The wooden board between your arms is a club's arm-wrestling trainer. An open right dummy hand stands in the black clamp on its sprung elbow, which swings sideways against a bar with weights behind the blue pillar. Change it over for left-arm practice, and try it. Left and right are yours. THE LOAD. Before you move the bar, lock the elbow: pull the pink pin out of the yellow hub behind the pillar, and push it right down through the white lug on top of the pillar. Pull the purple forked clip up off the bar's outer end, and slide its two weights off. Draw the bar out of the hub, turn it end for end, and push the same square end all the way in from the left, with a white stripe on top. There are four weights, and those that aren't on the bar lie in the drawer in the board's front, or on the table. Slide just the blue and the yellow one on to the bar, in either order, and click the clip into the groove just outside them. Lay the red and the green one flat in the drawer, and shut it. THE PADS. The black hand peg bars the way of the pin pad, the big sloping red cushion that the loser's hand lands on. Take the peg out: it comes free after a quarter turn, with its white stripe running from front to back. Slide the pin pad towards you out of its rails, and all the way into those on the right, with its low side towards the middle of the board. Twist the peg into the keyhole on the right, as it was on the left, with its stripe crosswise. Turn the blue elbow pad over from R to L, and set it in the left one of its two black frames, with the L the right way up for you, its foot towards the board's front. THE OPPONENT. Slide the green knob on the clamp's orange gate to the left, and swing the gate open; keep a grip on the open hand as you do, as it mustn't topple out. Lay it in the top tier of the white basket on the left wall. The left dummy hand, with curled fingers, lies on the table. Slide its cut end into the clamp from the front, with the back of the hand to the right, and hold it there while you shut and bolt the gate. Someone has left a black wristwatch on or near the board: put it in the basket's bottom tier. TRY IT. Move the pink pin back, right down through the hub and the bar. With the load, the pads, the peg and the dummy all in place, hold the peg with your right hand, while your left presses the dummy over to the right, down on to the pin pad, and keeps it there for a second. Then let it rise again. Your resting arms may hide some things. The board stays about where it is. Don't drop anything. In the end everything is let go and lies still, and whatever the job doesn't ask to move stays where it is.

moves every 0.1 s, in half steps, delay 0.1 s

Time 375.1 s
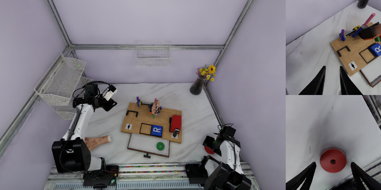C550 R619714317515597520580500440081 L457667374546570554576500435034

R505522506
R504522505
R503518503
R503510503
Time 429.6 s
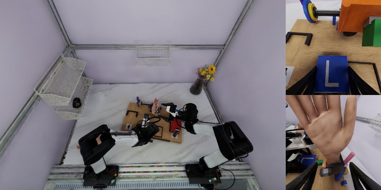C550 R532674365407510536530463588074 L511706352511566574599497487070

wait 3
L499490496502502499490
L499480493
L498480488503506495490
L499480486505506491490
L502480483507508489490
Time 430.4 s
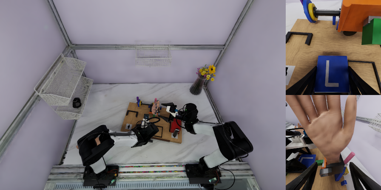C550 R532674365407510536530463588074 L510706351513566574599496486070

L502482490507506492490
L503482497506504495490
L504480502506502495490
L505482503505500496490
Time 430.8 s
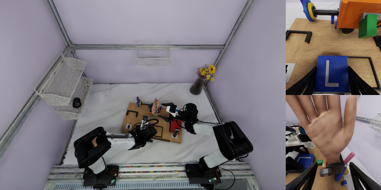C550 R532674365407510536530463588074 L510706349517565574598494483070

L505482503
L505482503
L505482503
L505482503
L504486505
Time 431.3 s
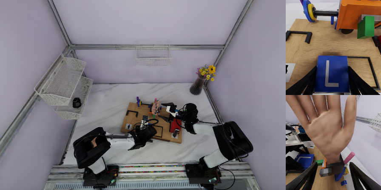C550 R532674365407510536530463588074 L510705349518564575598493482070

L503490503
L503492503
L503492503
L501492504
L502494506
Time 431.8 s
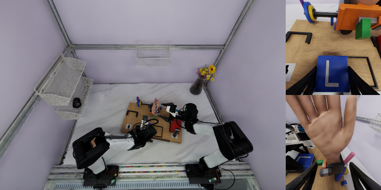C550 R532674365407510536530463588074 L510704349518564575598493482070

L503494503
L503496503
hold
hold
